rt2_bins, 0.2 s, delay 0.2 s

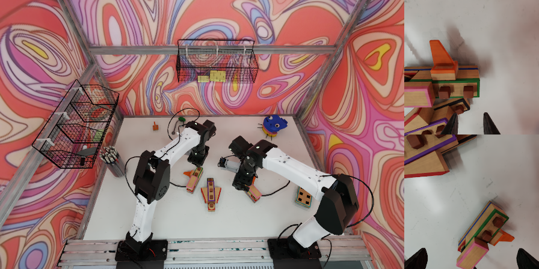R 246 -107 132, 8 8 -99, 92 -40 5, 91. L 343 76 103, 1 -1 -100, 91 -41 1, 27. Camera -116 69 891, 63 -1 -78, -1 -100 0

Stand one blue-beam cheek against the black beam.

0 128 128 128 128 128 128 3 128 128 127 128 128 128 182
